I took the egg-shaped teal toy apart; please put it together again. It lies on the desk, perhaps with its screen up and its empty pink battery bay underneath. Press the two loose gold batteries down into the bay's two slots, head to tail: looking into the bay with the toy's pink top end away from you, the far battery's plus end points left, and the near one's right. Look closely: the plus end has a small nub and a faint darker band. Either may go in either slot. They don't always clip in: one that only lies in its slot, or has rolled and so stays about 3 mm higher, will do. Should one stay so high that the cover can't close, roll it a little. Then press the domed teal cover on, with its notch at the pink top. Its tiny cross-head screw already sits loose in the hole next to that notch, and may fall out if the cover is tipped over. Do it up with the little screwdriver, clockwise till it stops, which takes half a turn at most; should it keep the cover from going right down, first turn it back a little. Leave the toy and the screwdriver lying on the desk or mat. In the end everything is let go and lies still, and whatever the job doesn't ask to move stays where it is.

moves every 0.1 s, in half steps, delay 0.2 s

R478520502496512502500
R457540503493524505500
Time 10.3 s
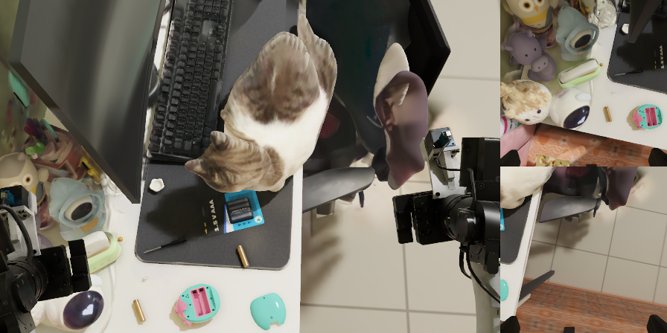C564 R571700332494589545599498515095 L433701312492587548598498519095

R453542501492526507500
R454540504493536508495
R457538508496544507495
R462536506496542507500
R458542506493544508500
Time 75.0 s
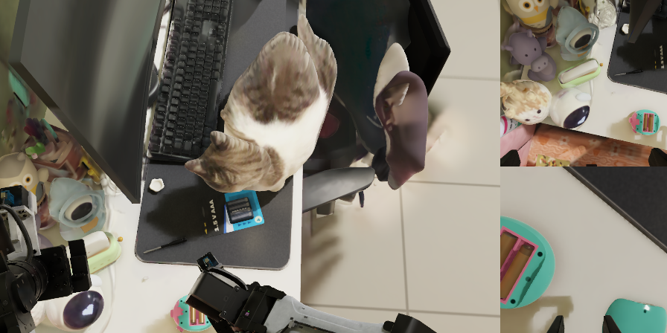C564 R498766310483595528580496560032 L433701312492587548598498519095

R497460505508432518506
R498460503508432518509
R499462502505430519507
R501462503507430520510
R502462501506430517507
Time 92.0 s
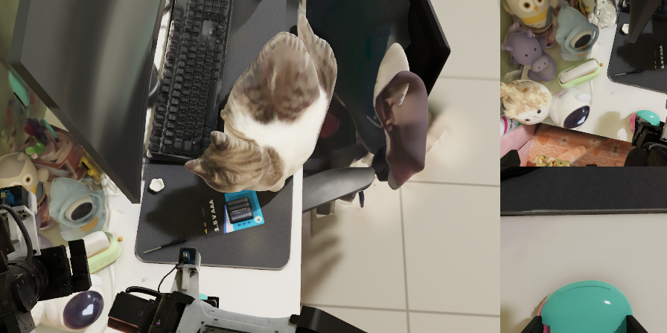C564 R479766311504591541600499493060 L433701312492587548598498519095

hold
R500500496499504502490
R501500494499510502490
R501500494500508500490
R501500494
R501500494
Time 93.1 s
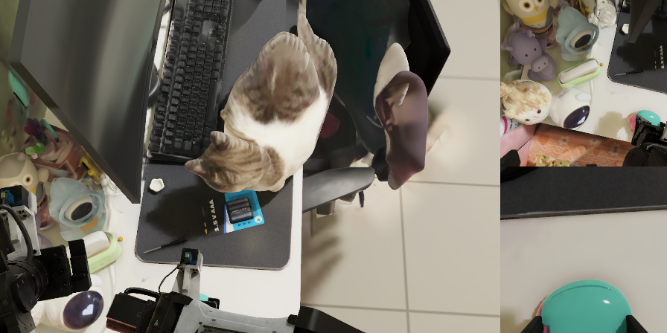C564 R479766310505591541599499489060 L433701312492587548598498519095

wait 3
R499498502500494500490
R499496502499486502490
R496498502499480502490
R496498502499476502490
R497498501499482502490
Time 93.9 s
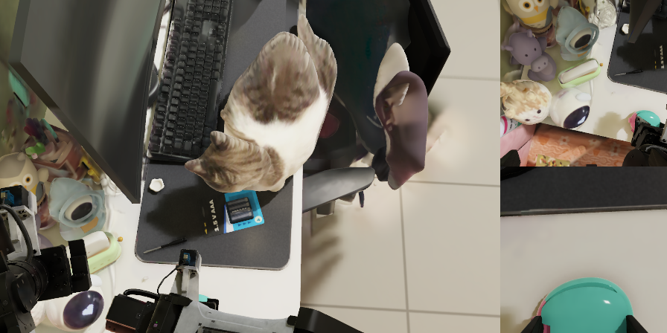C564 R479766310505591542600499491060 L433701312492587548598498519095

R497498498498488503490
R497496498497492505490
R498496499497494505490
R500496500497496505490
R499496497497496505490
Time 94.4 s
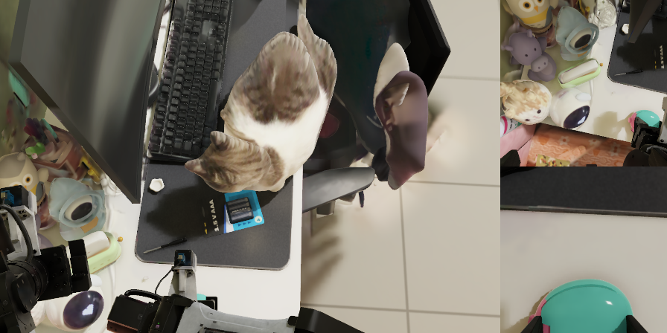C564 R479767311504591542600496499060 L433701312492587548598498519095

R499496497497498505490
R498496496497498505490
R498498496
R498498496
hold
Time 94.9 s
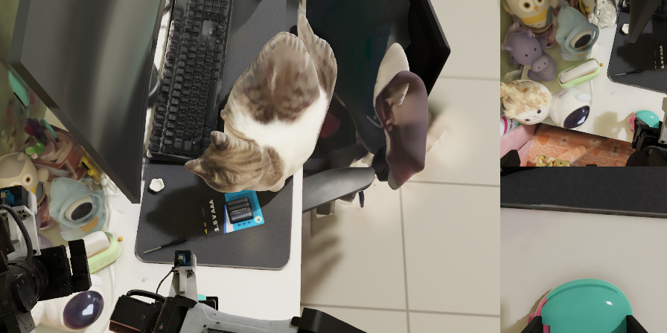C564 R479766310501591542600498501060 L433701312492587548598498519095

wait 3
R502498501
R501496503
R501496503
R499496502
R499496502500500500517
R499498502500500500517
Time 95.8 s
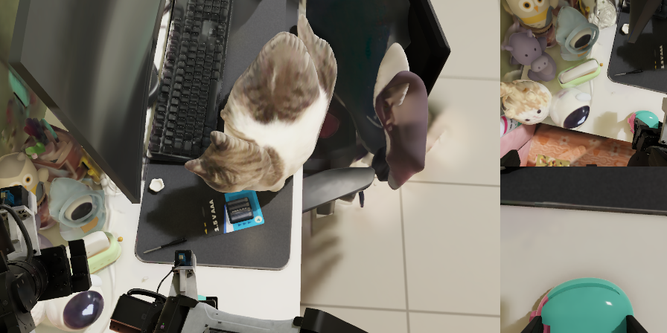C564 R478766310500591541600499501060 L433701312492587548598498519095

R499478502500500500513
R502460505
R502458504
R502460501
R502474501
